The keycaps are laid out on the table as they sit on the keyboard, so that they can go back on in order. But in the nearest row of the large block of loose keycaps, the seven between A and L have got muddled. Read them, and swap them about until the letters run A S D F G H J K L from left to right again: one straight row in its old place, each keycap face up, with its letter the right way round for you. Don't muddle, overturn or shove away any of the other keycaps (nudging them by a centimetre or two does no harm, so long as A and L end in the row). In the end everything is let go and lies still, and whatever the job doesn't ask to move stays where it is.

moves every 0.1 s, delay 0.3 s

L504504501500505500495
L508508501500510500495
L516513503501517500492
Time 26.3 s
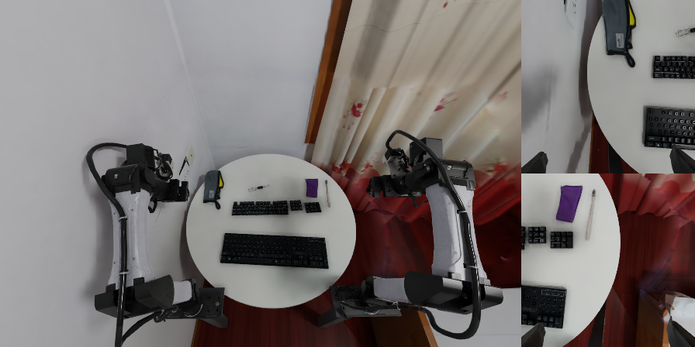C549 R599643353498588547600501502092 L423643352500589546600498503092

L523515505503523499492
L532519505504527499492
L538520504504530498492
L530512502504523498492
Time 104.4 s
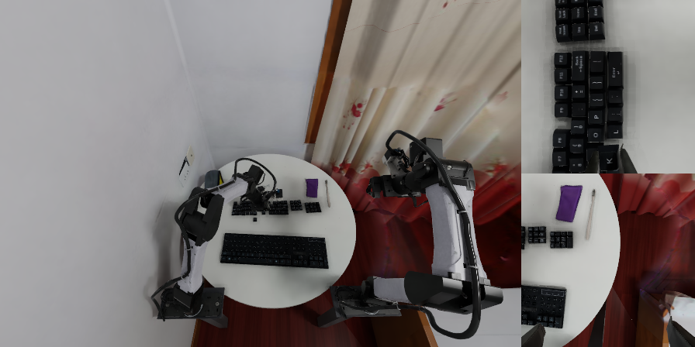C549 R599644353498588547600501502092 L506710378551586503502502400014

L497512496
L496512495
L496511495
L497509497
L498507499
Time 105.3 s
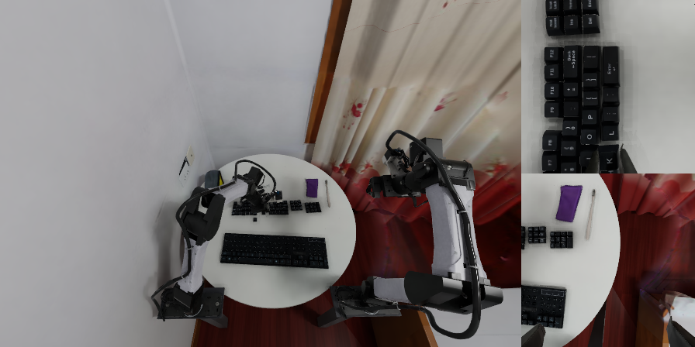C549 R599644353498588547600501502092 L505713377550587501502500400014

L499504499
L499506499499500501500
L498509497
L499509498497500501500
L499509498497500501500
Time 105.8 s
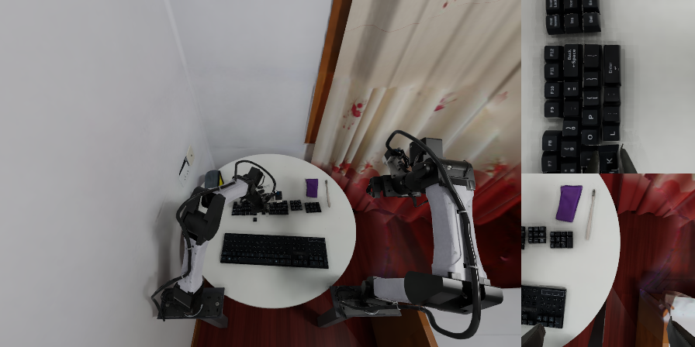C549 R599644353498588547600501502092 L505713377550587501502501400014

L499508498
L500503499
hold
hold
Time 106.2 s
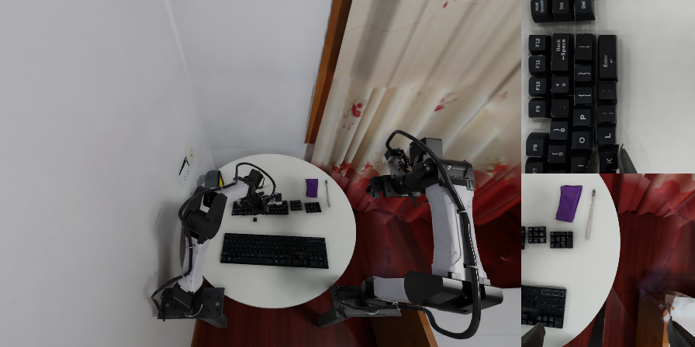C549 R599644353498588547600501502092 L505717377549587499502498400014

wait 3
L500501500499500501514
L500501500499500501507
hold
L501496502
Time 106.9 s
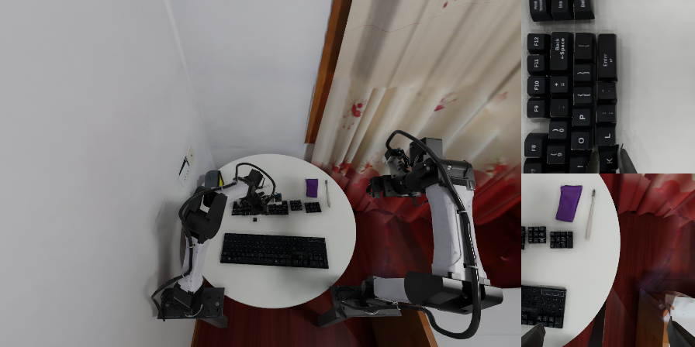C549 R599644353498588547600501502092 L505717377549587499502497400019

L501494502
L501494503
L502494503
L502494504
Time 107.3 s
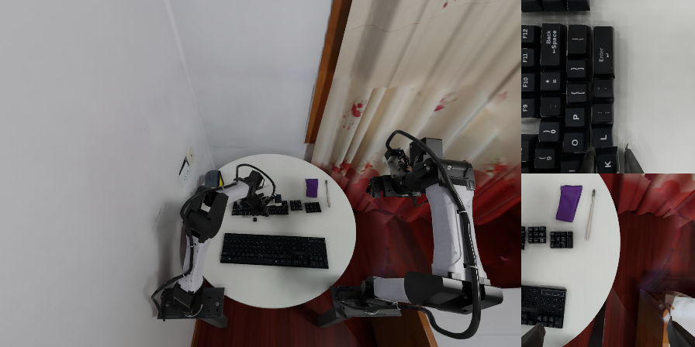C549 R599644353498588547600501502092 L504719376548587497502496400021

L502494504
L503486506504500498500
L504477508506500497500
L504472508507500497500
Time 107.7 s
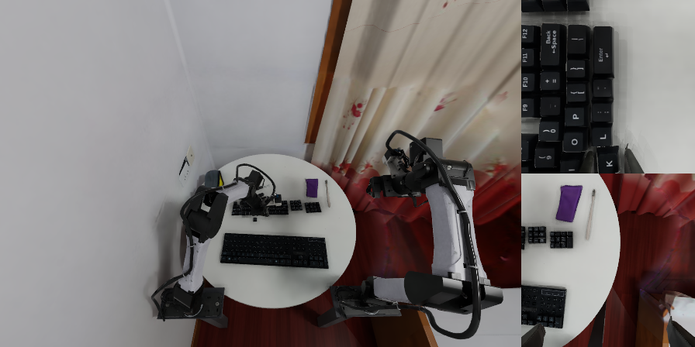C549 R599644353498588547600501502092 L505718376548587497502496400021

L505467509508500496500
L501468507507500497500
L497472504505500498500
L490481500502500500500
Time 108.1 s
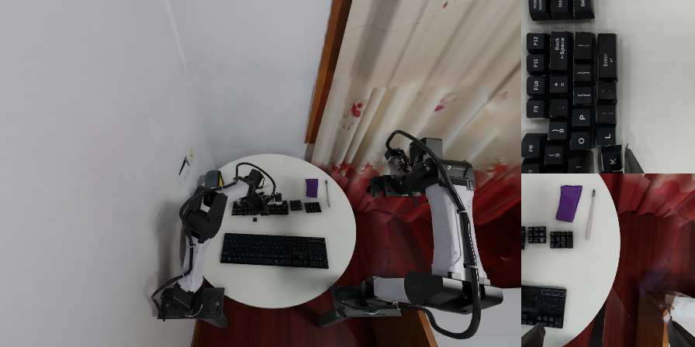C549 R599644353498588547600501502092 L505716377549587499502498400021

L485487500501500500500
L487490503
L492495502
L496500499501501500500
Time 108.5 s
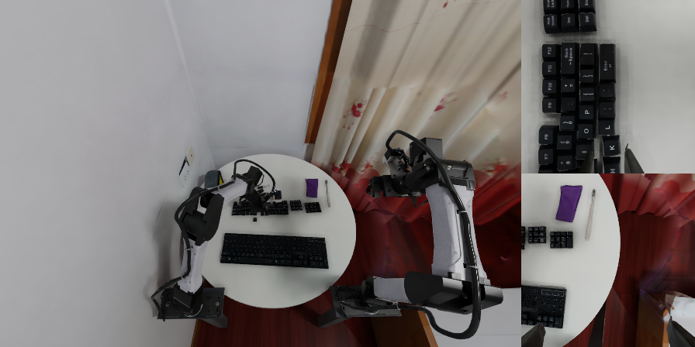C549 R599644353498588547600501502092 L504711377550587500502499400021

L497503497
L497504498
L497507497
L497510497
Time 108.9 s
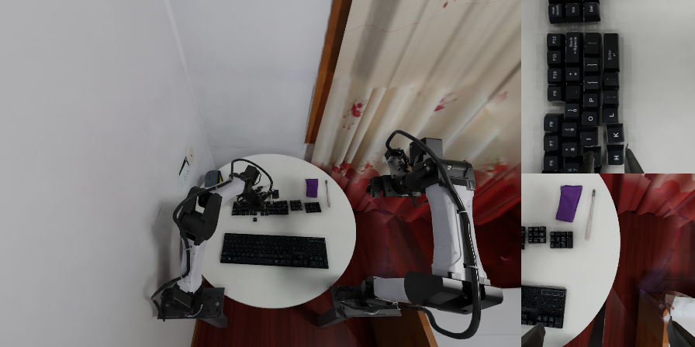C549 R599644353498588547600501502092 L502711378549587500501499400021

L496513495
L495516494497500501500
L495515493497500501500
L495514494497500501500
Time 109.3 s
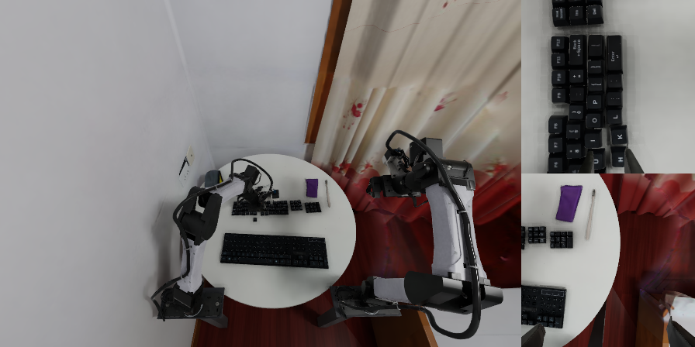C549 R599644353498588547600501502092 L502711379550586502501502400021

L495514493497499501500
L495514493497499501500
L495514493496499501500
L495513493497499501500
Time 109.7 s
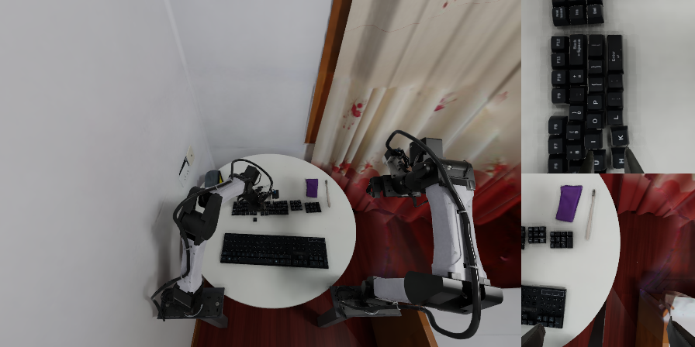C549 R599644353498588547600501502092 L502711379550586502501502400021

L496510495497499501500
L497508496
L499504499
L499502499
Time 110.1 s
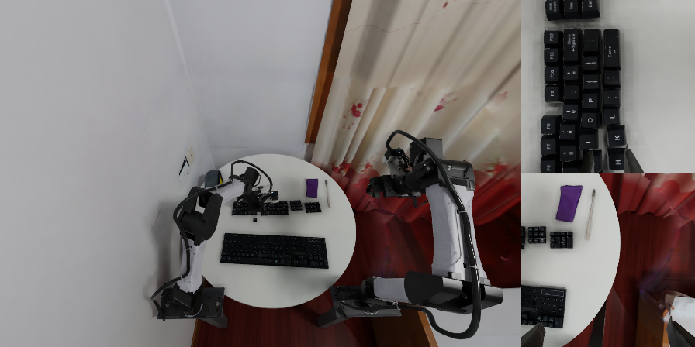C549 R599644353498588547600501502092 L501714377550587501501500400021

hold
hold
hold
hold
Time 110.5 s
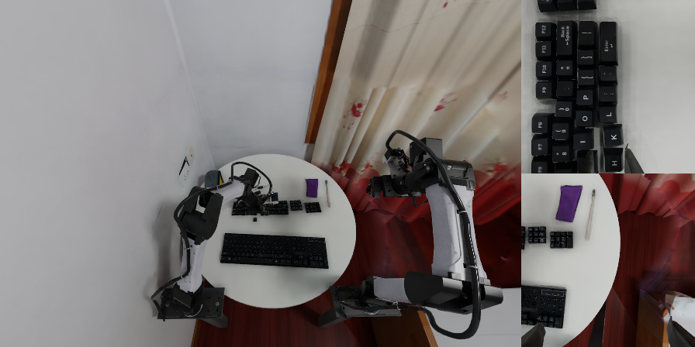C549 R599644353498588547600501502092 L501715377549587500502499400021

L501496500501500499500
L501491501
L499491500
L497490499500500500500
L496491498
L498493500
L500495501
L500498501
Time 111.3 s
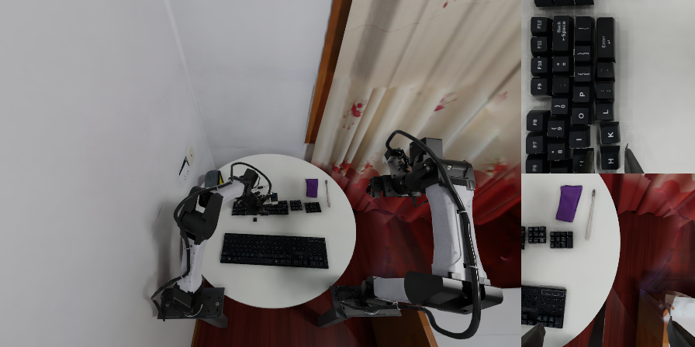C549 R599644353498588547600501502092 L500715376549587499502497400021

L500498501
L501496502
L501495502
L501494502
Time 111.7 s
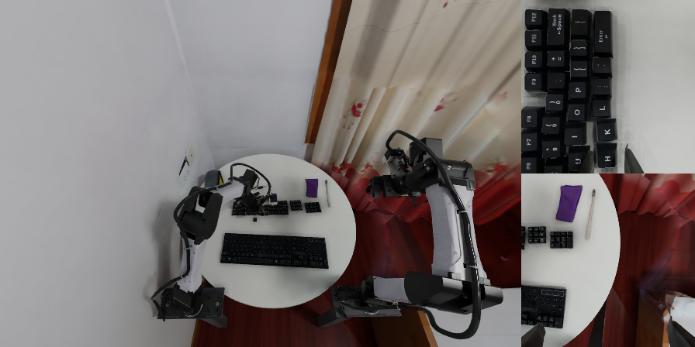C549 R599644353498588547600501502092 L500716376549587499502497400021

L501494502
L501494502
L501494502
L501494502
L501495502
L501495502
L501495502
L501495502
L501495502
L501495502
L501496501
L501497501
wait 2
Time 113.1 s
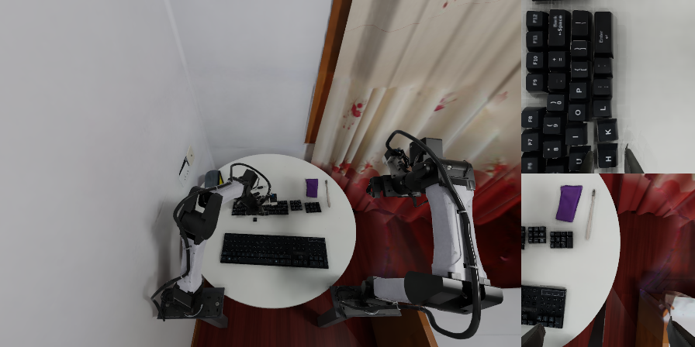C549 R599644353498588547600501502092 L500715376549587499502498400021

hold
L500503500
L499506499499500501500
L499508498
L498508497
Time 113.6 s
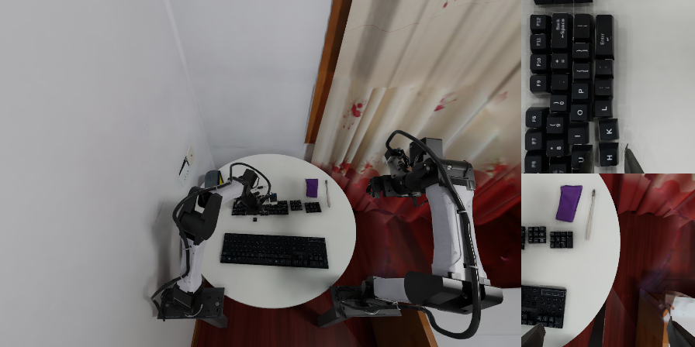C549 R599644353498588547600501502092 L500715376549587500502499400021

L499508497
L498508497
L498508497
L498508497
L498508497
L498508497
L498508497
L499507497
L499506498
L499506498
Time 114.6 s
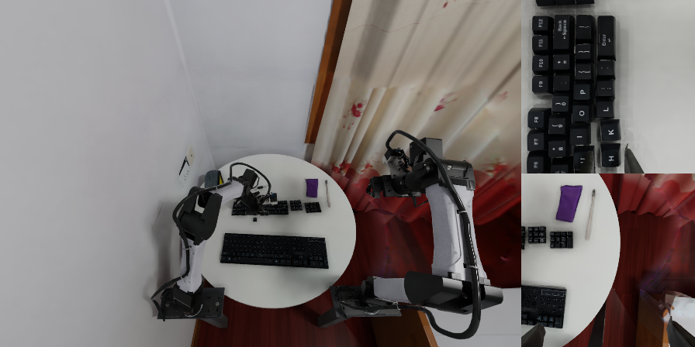C549 R599644353498588547600501502092 L500715376549587500502499400021

L499505499
L499505499
L500503499
hold
hold
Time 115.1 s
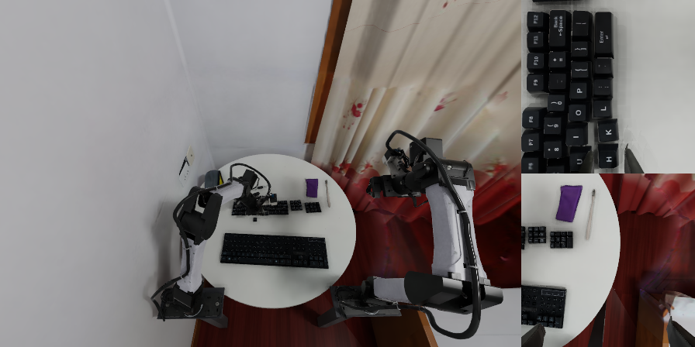C549 R599644353498588547600501502092 L500716376549587499502498400021

hold
L500501500
L500502500499500500500
L500502500
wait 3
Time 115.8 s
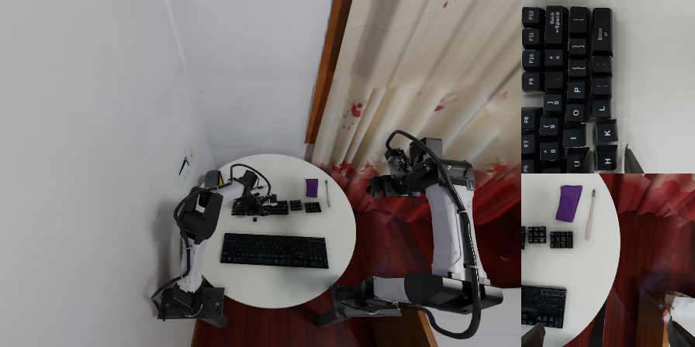C549 R599644353498588547600501502092 L499717375549587498502497400021

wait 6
L501498501
L501498501
L501498501
L501498501500500500495
L501498501500500500495
L501498502501500500492
L501499502501500500493
L500500501500500500494
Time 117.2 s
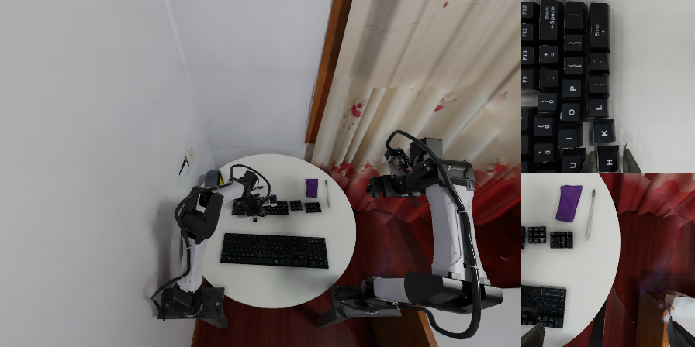C549 R599644353498588547600501502092 L499717375548588498502496400017

L500500501500500500495
L500500501500500500495
L500501500500500500506
hold
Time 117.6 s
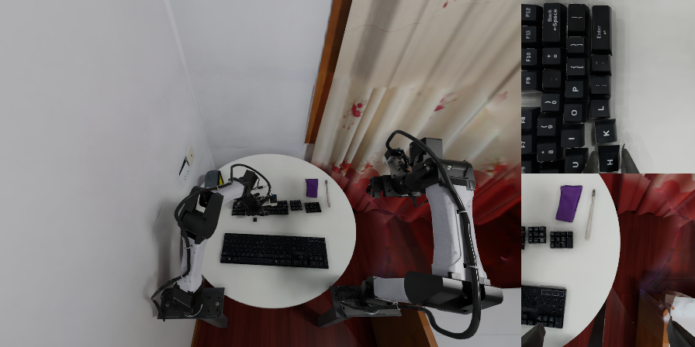C549 R599644353498588547600501502092 L500717376549587498502497400016

L501491503503500499500
L503480506505500498500
L503474507506500497500
L504469508508500496500
L503469506508500496500
L503470506507500496500
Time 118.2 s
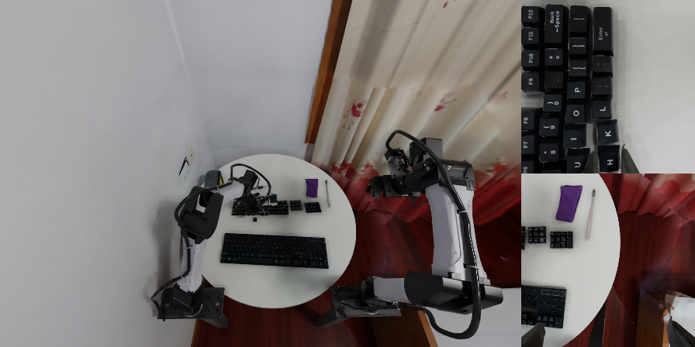C549 R599644353498588547600501502092 L500717376549587499502497400016

L499474505505500498500
L496478504504500498500
L491482504503500499500
L487485505502500499500
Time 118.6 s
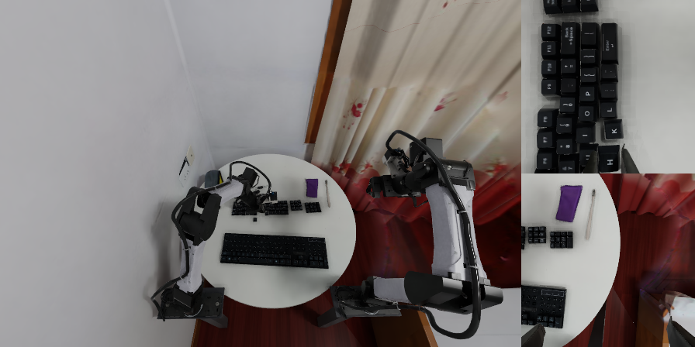C549 R599644353498588547600501502092 L500713377550587501502500400016

L488486505
L493486505503501498500
L498489503503501498500
L500492502503501498500
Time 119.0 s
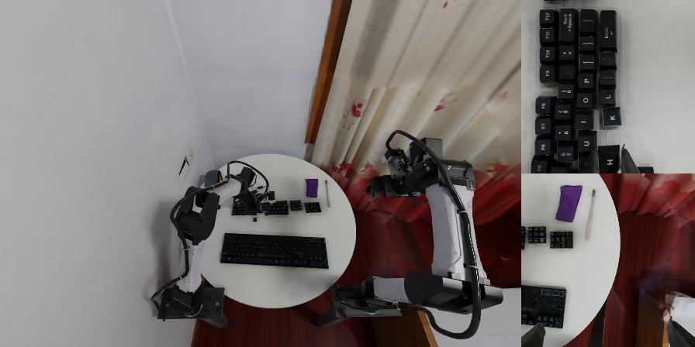C549 R599644353498588547600501502092 L496713377549587500503498400016

L501495502503501498500
L501498502503501498500
L500501501
hold
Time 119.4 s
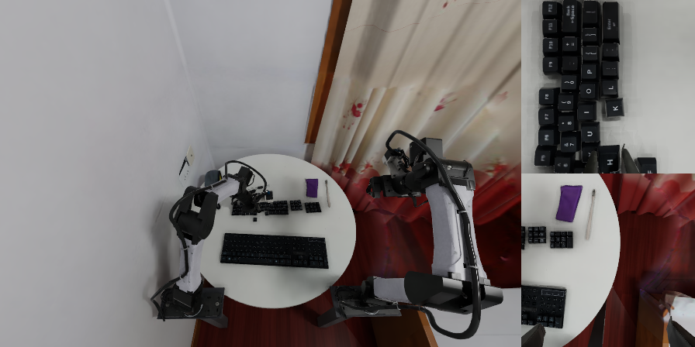C549 R599644353498588547600501502092 L495713378549587500502499400016

L498502497
L498502496
L498502496
L498502495
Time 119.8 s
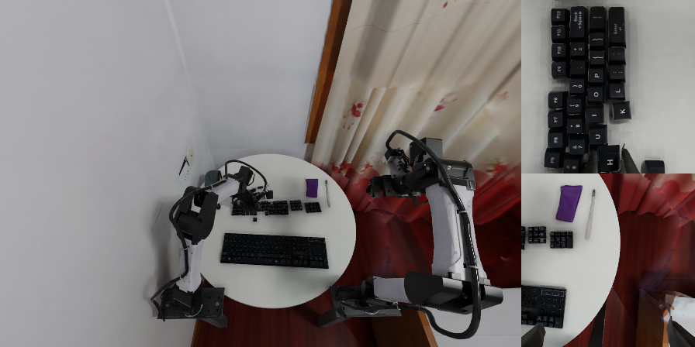C549 R599644353498588547600501502092 L496713379550587502502501400016

L498501496
L500498499
L500497500
L500496501
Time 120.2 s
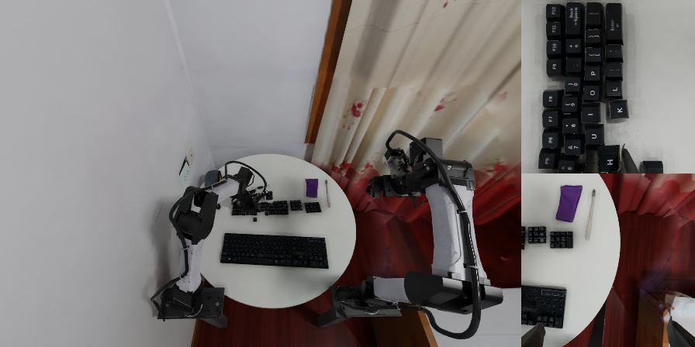C549 R599644353498588547600501502092 L495714378550587501501500400016

L500496501
L500497501
L501497501
L501497500
L500497500
L500497500
L501497501
L500499500
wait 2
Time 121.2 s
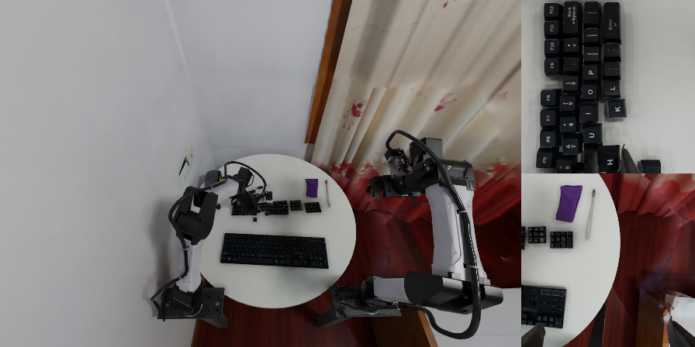C549 R599644353498588547600501502092 L495713378550587501501501400016

L500503499499500501500
L500506499
L499509498498500501500
L499512497497500502500
L499515496496500502500
L499517496496500502500
L499517496496500502500
L498517496496500502500
L498517496496500502500
L499517496496500502500
L498517496496500502500
L498517496496500502500
L499515496496500502500
L499510497497500501500
L499510497497500502500
L499509497497500502500
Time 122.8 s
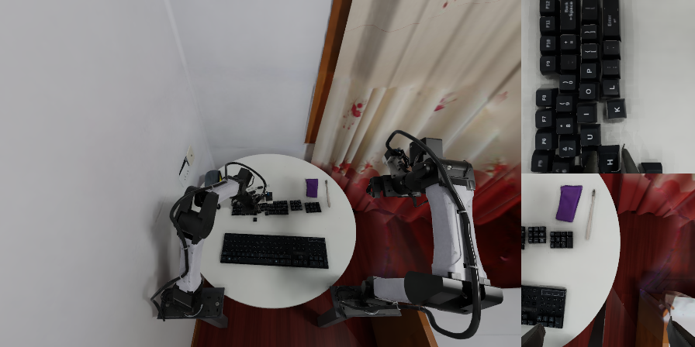C549 R599644353498588547600501502092 L495715378550587500501500400016

L498509498498500502500
L498509498498500502500
L498509498498500503500
L499509498498500503500
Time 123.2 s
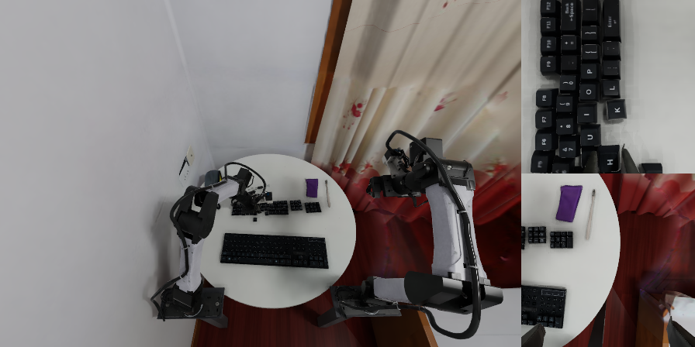C549 R599644353498588547600501502092 L495715378551586500502499400016

L498509498498500503500
L498500501
L499498502
L499498502
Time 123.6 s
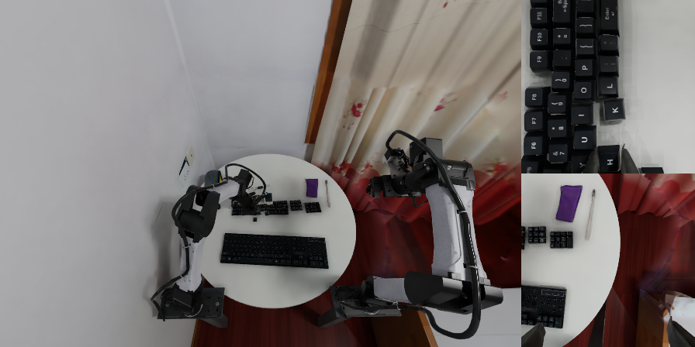C549 R599644353498588547600501502092 L495718377550586498502496400016

L499498502
L499498502
L500498502
L500498502
L500498502
L500498502
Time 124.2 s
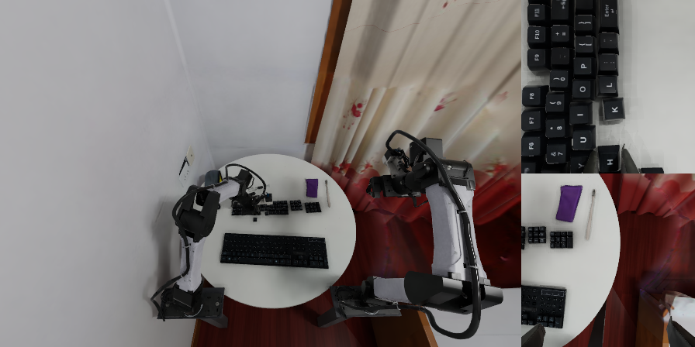C549 R599644353498588547600501502092 L495718377549587498502496400016

L500498502
L500498502501500499514
L501498501501500499505
L501498500
L503497499
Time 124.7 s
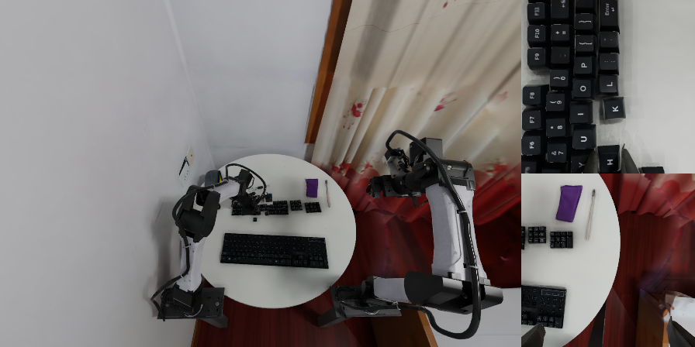C549 R599644353498588547600501502092 L494718377548588498502497400021

L503497499
L503497499
L503497499
L503497499
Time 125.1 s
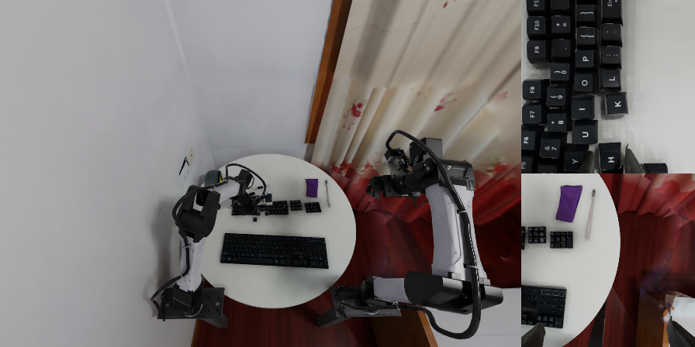C549 R599644353498588547600501502092 L494718377547588499502497400022

L502497499
L503489503503500498500
L504480506505500497500
L503474507506500497500
L503469507508500497500
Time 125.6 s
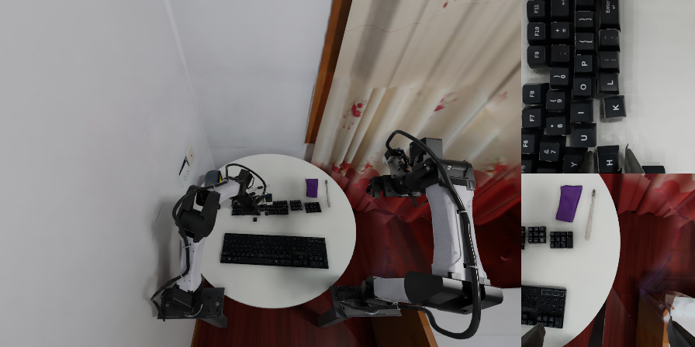C549 R599644353498588547600501502092 L495718377549587498502497400022

L503470507507500497500
L502475506506500498500
L496479504504499499500
L492478503503499499500
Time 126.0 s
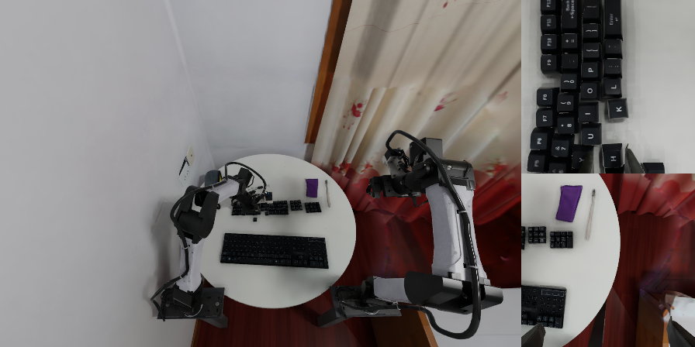C549 R599644353498588547600501502092 L495713378550586502502501400022

L482481500502500500500
L475486500501500501500
L473492500500500501500
L480495498
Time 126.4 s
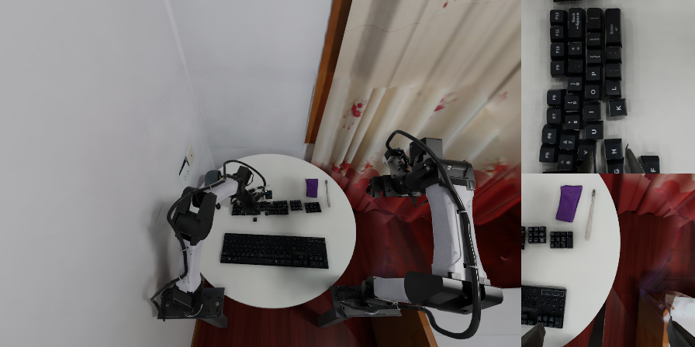C549 R599644353498588547600501502092 L494710378551586502501501400022

L488499496500500500500
L494502495499500500500
L496504496
L496503499
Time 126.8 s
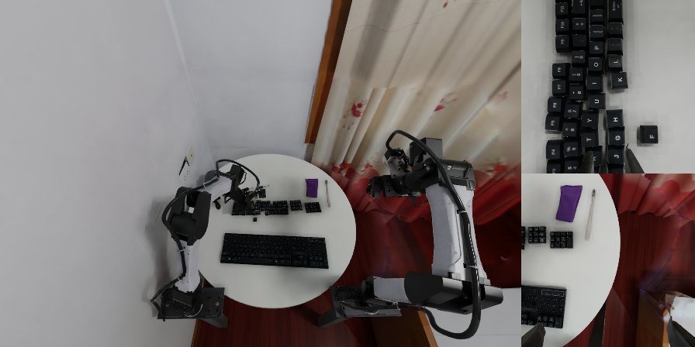C549 R599644353498588547600501502092 L488711378550587501502500400022

L496505498
L496507498499499501500
L496509498
L495511498
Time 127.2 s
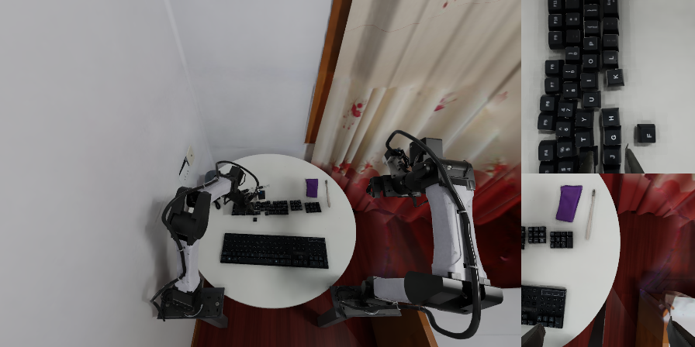C549 R599644353498588547600501502092 L488712378550586501501500400022

L495511497
L495510496497499502500
L495509497497499502500
L495509497497499502500
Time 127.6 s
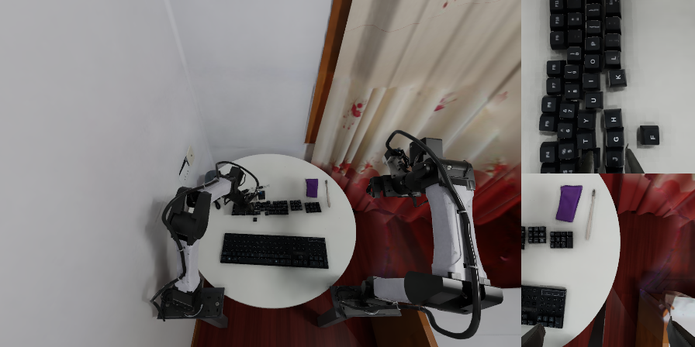C549 R599644353498588547600501502092 L488713378551586502501501400022

L495508497498499502500
L495508497
L496507497
L496506499
L497504500
